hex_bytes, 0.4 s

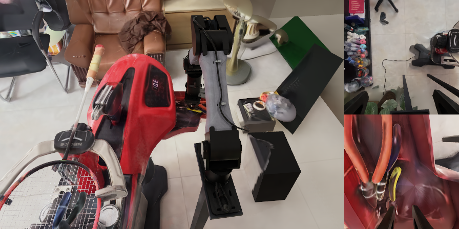R 94 758 667, 3 100 2, -17 3 -99, 26. L -90 268 -285, -44 90 -3, -10 -1 100, 92. Camera 1508, 0 78 63, 100 0 0

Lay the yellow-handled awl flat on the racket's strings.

7F8801859815802816B77800800800800800800000
